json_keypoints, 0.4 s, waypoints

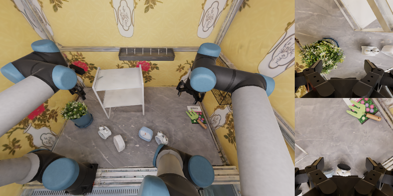R 332 -298 317, 1 1 -100, -66 -75 -1, 85. L 366 328 314, -2 1 -100, -50 -86 0, 85. Camera -65 -63 799, 65 -2 -76, -2 -100 1
{"right": {"points": [330.8, -299.7, 437.5, 366.4, -258.9, 318.2, 297.3, -337.9, 316.7]}, "left": {"points": [367.9, 326.9, 433.7, 339.4, 282.8, 313.7, 392.2, 373.4, 313.7]}}

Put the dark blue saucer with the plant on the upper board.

{"right": {"points": [330.7, -299.7, 437.4, 366.4, -258.9, 318.1, 297.2, -337.9, 316.6]}, "left": {"points": [492.0, 412.7, 355.3, 483.8, 357.2, 236.9, 475.6, 461.7, 235.0]}}
